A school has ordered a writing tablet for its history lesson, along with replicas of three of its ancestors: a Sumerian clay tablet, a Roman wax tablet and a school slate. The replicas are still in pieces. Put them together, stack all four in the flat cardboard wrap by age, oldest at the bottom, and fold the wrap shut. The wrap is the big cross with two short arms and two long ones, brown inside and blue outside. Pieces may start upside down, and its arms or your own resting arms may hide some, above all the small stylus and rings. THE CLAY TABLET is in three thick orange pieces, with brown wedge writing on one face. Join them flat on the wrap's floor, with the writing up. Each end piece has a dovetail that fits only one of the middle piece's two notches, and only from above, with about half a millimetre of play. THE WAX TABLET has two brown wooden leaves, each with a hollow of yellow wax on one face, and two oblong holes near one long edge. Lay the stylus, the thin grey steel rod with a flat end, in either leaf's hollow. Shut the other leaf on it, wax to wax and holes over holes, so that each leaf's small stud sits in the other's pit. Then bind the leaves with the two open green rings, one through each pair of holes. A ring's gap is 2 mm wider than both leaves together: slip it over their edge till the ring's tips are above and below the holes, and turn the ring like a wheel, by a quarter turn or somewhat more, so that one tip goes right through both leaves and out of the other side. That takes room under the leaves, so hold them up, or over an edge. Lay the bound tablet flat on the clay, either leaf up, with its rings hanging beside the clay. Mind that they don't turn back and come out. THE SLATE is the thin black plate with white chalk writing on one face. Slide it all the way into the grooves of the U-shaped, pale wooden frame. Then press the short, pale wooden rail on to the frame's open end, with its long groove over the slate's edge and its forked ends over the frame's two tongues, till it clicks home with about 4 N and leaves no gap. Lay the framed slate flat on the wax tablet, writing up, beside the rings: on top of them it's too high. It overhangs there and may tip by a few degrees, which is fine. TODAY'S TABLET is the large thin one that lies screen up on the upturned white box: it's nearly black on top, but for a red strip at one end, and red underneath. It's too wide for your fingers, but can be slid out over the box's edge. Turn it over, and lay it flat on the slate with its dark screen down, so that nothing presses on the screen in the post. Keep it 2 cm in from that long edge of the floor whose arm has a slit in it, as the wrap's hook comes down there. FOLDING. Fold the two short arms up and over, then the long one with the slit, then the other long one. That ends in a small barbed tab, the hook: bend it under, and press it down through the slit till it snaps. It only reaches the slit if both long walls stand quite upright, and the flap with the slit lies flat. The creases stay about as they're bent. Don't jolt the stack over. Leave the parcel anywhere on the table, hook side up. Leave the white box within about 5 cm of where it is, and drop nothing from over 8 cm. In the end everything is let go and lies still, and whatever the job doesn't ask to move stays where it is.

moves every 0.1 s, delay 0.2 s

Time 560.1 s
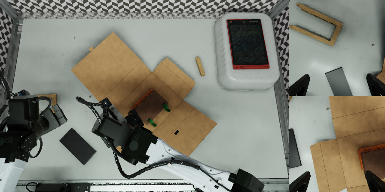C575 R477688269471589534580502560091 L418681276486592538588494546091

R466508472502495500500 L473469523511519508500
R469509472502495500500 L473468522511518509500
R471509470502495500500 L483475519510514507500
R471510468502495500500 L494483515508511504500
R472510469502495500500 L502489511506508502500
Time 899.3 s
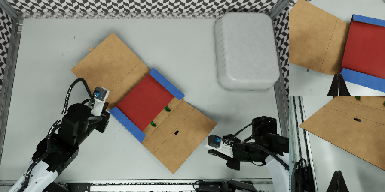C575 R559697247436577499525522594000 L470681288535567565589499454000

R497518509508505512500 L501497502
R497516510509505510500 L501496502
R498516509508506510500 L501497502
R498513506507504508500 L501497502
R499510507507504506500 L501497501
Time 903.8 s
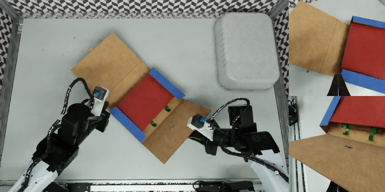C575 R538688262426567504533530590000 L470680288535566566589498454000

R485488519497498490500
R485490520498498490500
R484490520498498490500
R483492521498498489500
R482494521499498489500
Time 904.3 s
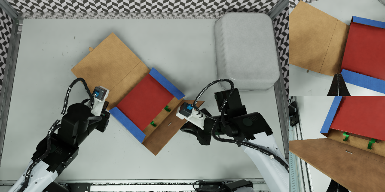C575 R532683267434575496532534589000 L470680288535566566589498454000

R483496521500498490500
R486497519500499491500
R488498517500499492500
R492499513502499494500
R495500510503500496500
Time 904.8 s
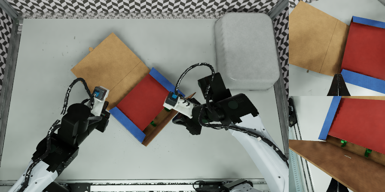C575 R526681273442580489532535588000 L470680288535566566589498454000

R500501505504500497500
R502501503504500498500
R505501502504500498500
R507501500504500498500
R508501497504500498500
R509501497504500498500
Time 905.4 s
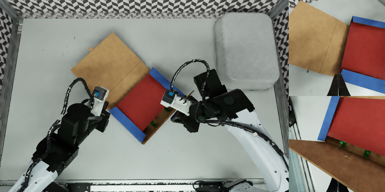C575 R525681273443581489533535588000 L470680288535566566589498454000

R507501499504499498500
R505501501504499498500
R503501503504499498500
R503501503504499498500
R503501503504499498500
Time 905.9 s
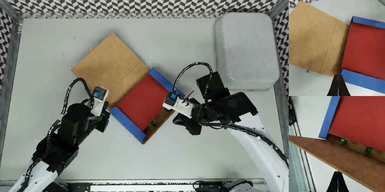C575 R527681272443581489533535588000 L470680288535566566589498454000

R503501503504499498500
R503501503504499498500
R503501503504500498500
R503501503503500498500
R502501503503500498500
R502501503503500499500
R502501503503500499500
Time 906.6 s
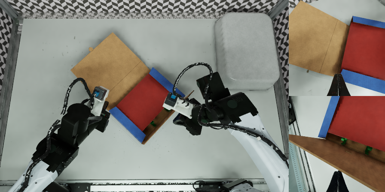C575 R527681272444582489533534588000 L470680288535566566589498454000

R502501503503500499500
R501500503503500499500
R501500503503500499500
R501500503503500499500
R501500503
R501500503
R500500503 L486498505498496501500
R500500503 L472495510496491502500
R500500503 L473496509496491502500
R500500503 L471500504494492503500
R500500503 L472506499492492504500
R500500503 L470506499491492504500
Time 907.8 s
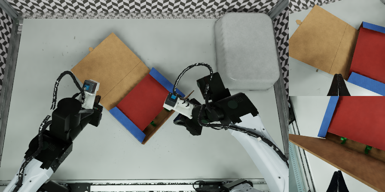C575 R528681272444582490533533588000 L462676292529566569593498463000

R500500502 L479505498493495503500
L482506496493496502500
L484508494493496502500
L484506495493496502500
L487505495494497502500
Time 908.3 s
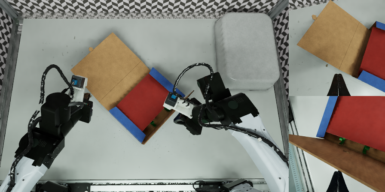C575 R528681272444583491534532589000 L453675294521570568596498472000

L489504495494498502500
L490506495494498502500
L490506495494498501500
L490507495495498501500
L492508495495498501500
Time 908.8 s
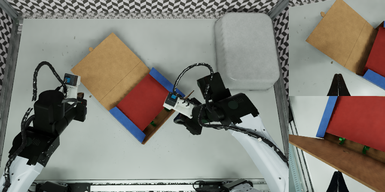C575 R528681272444583492534532589000 L449674294517572567597499477000

L495508495495500501500
L498507495496500501500
L498506496496501501500
L500506496496501501500
L500506496496501501500
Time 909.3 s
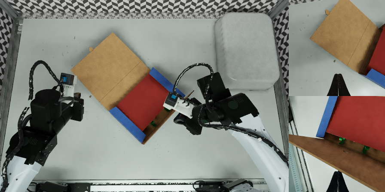C575 R528681272444583492534532589000 L447674294515573567598499479000

L500507496496501501500
L500508495496501501500
L500508495496501501500
L500508496496501501500
L500508496496501501500
L500508496496501501500
L500508496496501501500
L500508496496501501500
L500507496497501500500
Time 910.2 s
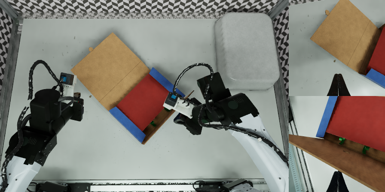C575 R528681272444583492534532589000 L447674294515573566598499479000

L500506497
L500505498
L500505499
L500504499
L500504499
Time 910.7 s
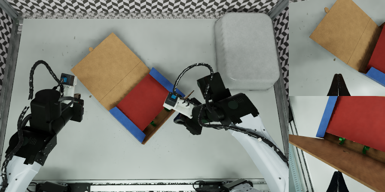C575 R528681272444583492534532589000 L447674293516574565598499478000

L500504499
L500505499
L500504499
L500504499
L500504499
L500504499
R496501499502500501500 L500504499
R492502498504499501500 L500504499
R489501502504500501500 L500503499
R486499508 L500503498
R483498516 L500503498
R480498521 L500503499
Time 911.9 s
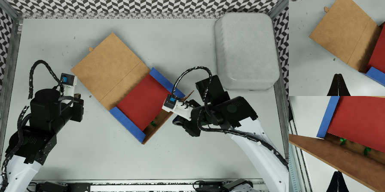C575 R526681271444583493532529590000 L447675293516574565598498478000

R475498527500503501500 L500503499
R473499529500505501500 L500503499
R473500529500506501500 L500503498
R474501528500507502500 L500503498
R475503527501507503500 L500503498
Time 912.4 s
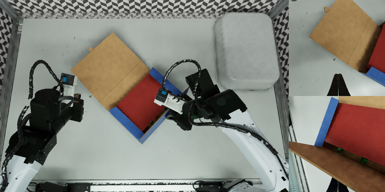C575 R519681277445583493534530589000 L447675293516574565598498478000

R475505527502507503500 L500503498
R475508528503507503500 L500503499
R475510529503507503500 L500503499
R476513528503507503500 L500502499
R476516527503507504500 L500502499
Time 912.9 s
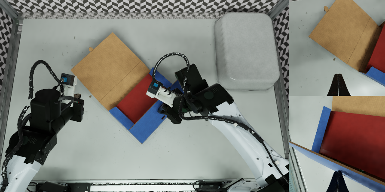C575 R513685283444583495540532586000 L447675293516575565598498478000

R478518526503507504500 L500502499
R480521524503507503500 L500502499
R484526519502507502500 L500502499
R487530515501507502500
R490532513501507501500
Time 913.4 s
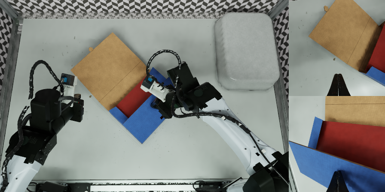C575 R507690288441581500545533583000 L447675293516575564598498478000

R492532511500507501500
R494526509500506500500
R495520508500504500500
R496514507501503499500
R497513505
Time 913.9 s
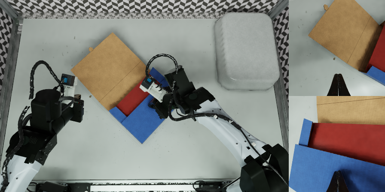C575 R506697290439579504549534581000 L447676293516575564598498478000

R497513503
R498506502
R498500502498502498500
R498494502498501498500
R498488502
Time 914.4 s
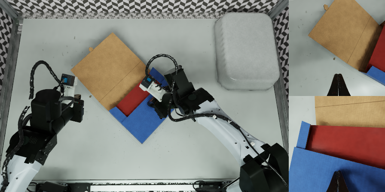C575 R505697291439579505549533581000 L447676293516575564598498478000

R497488503
R496492503
R497496502
R496496503
R496496504
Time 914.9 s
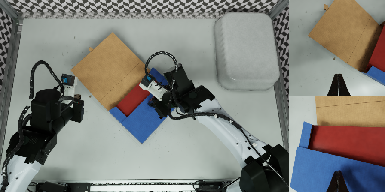C575 R506695290441580504550533580000 L447676293516575564598498478000

R495495504
R495495505
R495495505
R495495505
R495495505
R495495505
R495496504
R497499502
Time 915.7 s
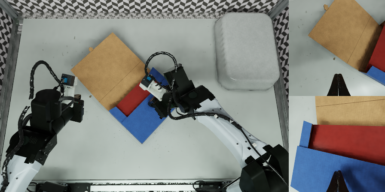C575 R506695291441580504550533580000 L447676293516575564598498478000

R499501501
R500502501
R500502501
R500502501
R500502501
R500502501
R500503500
R500503500
R500503500
R505482502500502500500 L493483502501504507500
R509461504500503500500 L486467505501509514500
R522457508501507499500 L480455506502511517500
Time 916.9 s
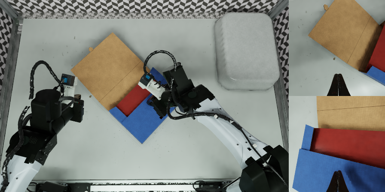C575 R505693291440580505551533580000 L447676293516575564597499477000

R534461508502510499500 L477454505501511519500
R546473507501513498500 L477468498497511519500
R549482506501514497500 L475475495494510518500
R547488503501514497500 L473474495494509517500
R547491501501514497500 L472471496495509516500
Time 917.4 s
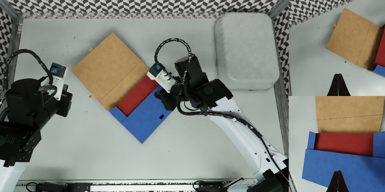C575 R514679297441580515559530575000 L439656296510573567593518467000

R535495498500511498500 L481481495496507512500
R536495498501511498500 L479484497496505510500
R538496497501512498500 L476485499495504508500
R546494497501514498500 L469476504497503507500
R536495498501511498500 L479481503498503504500
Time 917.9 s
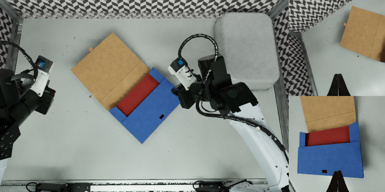C575 R528675298446581525571527566000 L429646297502575567587531462000

R521498497500506499500 L481489506497502499500
R509503495 L478495511497499495500
R505505495 L470493519498497492500
R504505495 L480495514498498494500
R504504495 L485500517499499491500
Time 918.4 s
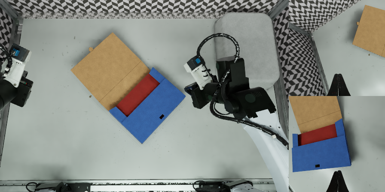C575 R536673299450581531576525560000 L415639301498574567589532467000

R504504495 L485506521498498487500
R503504495 L480509527498497484500
R503504495 L479516531497495482500
R503504496 L485520531498496480500
R504504496 L490517528499497481500
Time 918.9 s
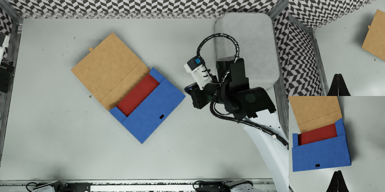C575 R536673299450581531576525559000 L405642310503576565594520473000

R504504496 L493519529498498480500
R504504496 L496521531497499479500
R504504496 L498521528497500481500
R503504496 L502527526495501480500
R503503496 L506530523494502480500
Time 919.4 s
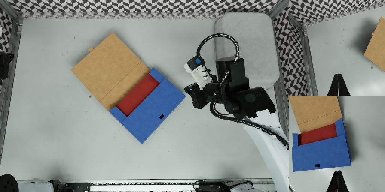C575 R536673299450581531576525559000 L400653320517577561597498477000

R503501497 L507527521494502481500
R502499498 L513531518492504481500
R502499499 L517532516491505481500
R502498499 L519531513491505482500
R502498499 L524534510489506481500
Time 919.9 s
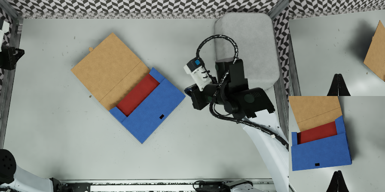C575 R537674298450581529577526559000 L401666329532577555594478476000

R502498499 L527536508488507481500
R502498499 L529533507488508482500
R502498499 L533534504487509482500
R502499499 L536534501486510482500
R502499499 L535531498487510483500
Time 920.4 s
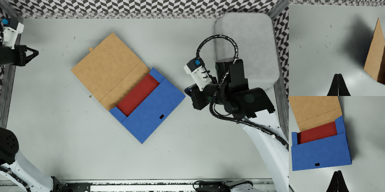C575 R537674298450581530576526559000 L406680334549576543587459474000

L539531495487511483500
L540530492486511484500
L539527491487510484500
L530519491490508487500
L527515489490507488500
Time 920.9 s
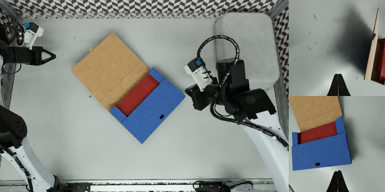C575 R537674298450581530577525559000 L418692336563573527577444470000

L523511490491506489500
L523511491492506490500
L524512490491506490500
L522511490491505491500
L518509491492504491500
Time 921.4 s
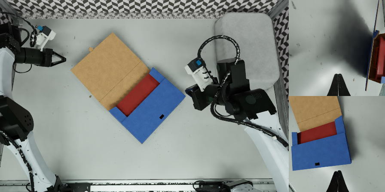C575 R537674298450581530577525559000 L424698335570569518571437469000

L517507490493504491500
L516507491493504492500
L516507491493504492500
L516507491493503492500
L514505491493502492500
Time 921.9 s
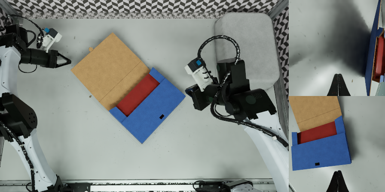C575 R537674298450581530577525559000 L427700334572568514568434468000

L511504491493502493500
L510504491493501494500
L509504492494501494500
L509503492494501494500
L509503492494501494500
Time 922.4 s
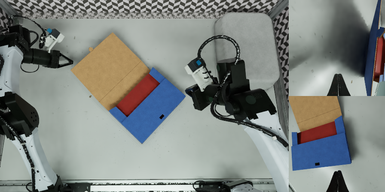C575 R537674298450581530577525559000 L428701334573567512567433468000

L509503492494501494500
L509503492494501494500
L509503492494501494500
L508503493495501495500
L506501495496501496500
L503499497
L501498498
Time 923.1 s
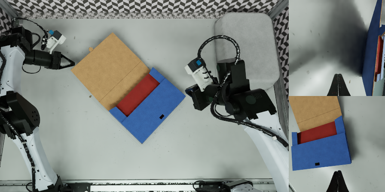C575 R537674298450581530577525559000 L430702332576564509563428471000

L501498498
L501499498
hold
L508500492
L516502486
L523500481
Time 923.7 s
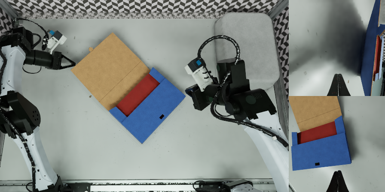C575 R537674298450581530577525559000 L431703332577563508562427471000

L525488487505499502500
L517475497509498502500
L508470503509498502500
L504465504510499503500
L506461498510501504500
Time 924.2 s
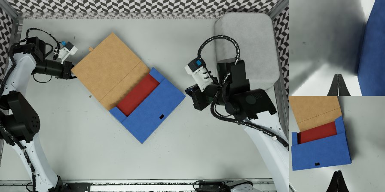C575 R537674298450581530577525559000 L440705324578563504561426473000

L509455493511503506500
L510453492511504507500
L512455488511505508500
L513459485510506508500
L513461481509506508500
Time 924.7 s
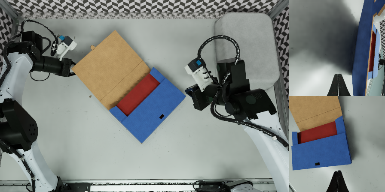C575 R537674298450581530577525559000 L443693323575566508563432463000

L514461481509506508500
L517463480509506508500
L519465480509506508500
L520467479509506508500
L520469479509506508500
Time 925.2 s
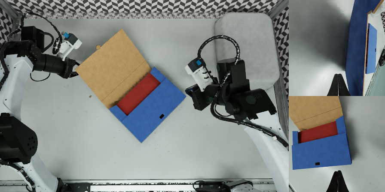C575 R537674298450581530577525559000 L450682317570571508565441452000

L521472479509506508500
L522475479509506508500
L523477480509505507500
L523478481510505507500
L523481482510504507500
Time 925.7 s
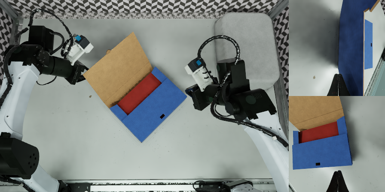C575 R537674298450581530577525559000 L460674310565575507563450440000

L523483483510504507500
L524484483510504507500
L524485483510504508500
L523488484510504507500
L521490485510504507500
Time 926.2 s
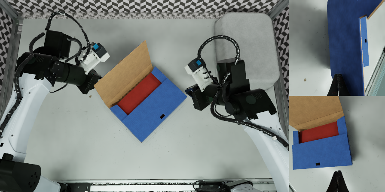C575 R537674298450581530577525559000 L471670302560580506560460430000

L519492486509503507500
L518493487508503506500
L514493490507502505500
L507493495506500503500
L501493499506498501500
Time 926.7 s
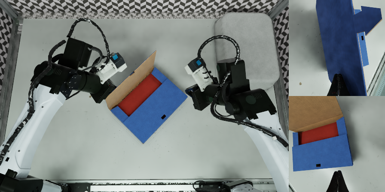C575 R537674298450581530577525559000 L480669296554584506556470423000

L495492504505497500500
L491492506505497500500
L489491508504497500500
L490491508504497500500
L489491509504498500500
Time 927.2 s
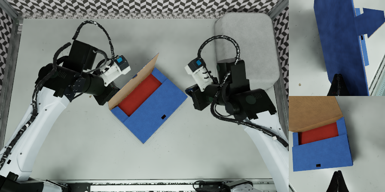C575 R537674298450581530577525559000 L481669295553584507556471422000

L490490511505498500500
L490491512505499500500
L491493512504499500500
L493495509503499500500
L495496507
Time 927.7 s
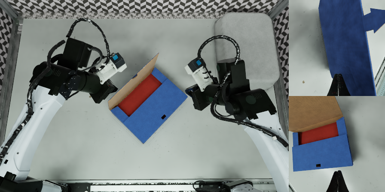C575 R537674298450581530577525559000 L478668297553584509557472423000

L496495505
L497495506503499500500
L497495506503498500500
L497495506503498500500
L497495506503498500500
